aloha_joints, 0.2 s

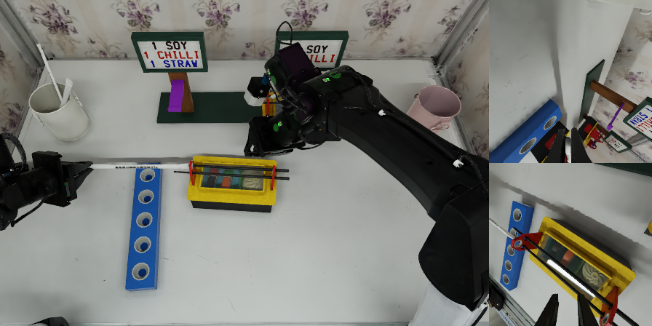R joints 29 112 96 -54 -22 12, 357 -26 148, 10 50 -86, 39 -82 -43, 17. L joints 20 83 40 -7 37 -73, 350 326 96, 68 -39 -62, 68 0 74, 4. Camera 8 -9 717, 49 0 -87, 0 -100 0
[0.351, 1.456, 0.690, -0.130, 0.640, -1.282, 0.05, 0.505, 1.949, 1.680, -0.947, -0.391, 0.217, 0.20]

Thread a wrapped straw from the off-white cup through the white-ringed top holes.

[0.345, 1.433, 0.688, -0.115, 0.619, -1.285, 0.00, 0.505, 1.949, 1.680, -0.947, -0.391, 0.217, 0.21]
